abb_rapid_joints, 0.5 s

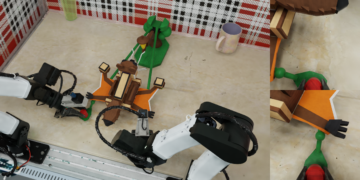R joints 83 78 20 -2 50 54, 158 -90 36, 81 21 -55, 26 -97 1, 24. L joints -15 67 17 -11 44 65, 180 139 38, 17 -76 -63, -98 -5 -20, 24. Camera -397 -216 952, 62 17 -77, 27 -96 0
T_ROB_R: MoveAbsJ [82.6,78.4,19.8,-1.7,50.5,53.6], vmax, fine, tool0;
T_ROB_R: g_MoveTo 23.7;
T_ROB_L: MoveAbsJ [-14.6,66.5,17.0,-10.8,43.6,65.2], vmax, fine, tool0;
T_ROB_L: g_MoveTo 23.7;

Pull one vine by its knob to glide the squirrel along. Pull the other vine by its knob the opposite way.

T_ROB_R: MoveAbsJ [82.6,78.2,19.5,-4.4,52.2,57.0], vmax, fine, tool0;
T_ROB_R: g_MoveTo 20.1;
T_ROB_L: MoveAbsJ [-12.4,66.5,17.1,-11.7,44.2,66.1], vmax, fine, tool0;
T_ROB_L: g_MoveTo 20.3;
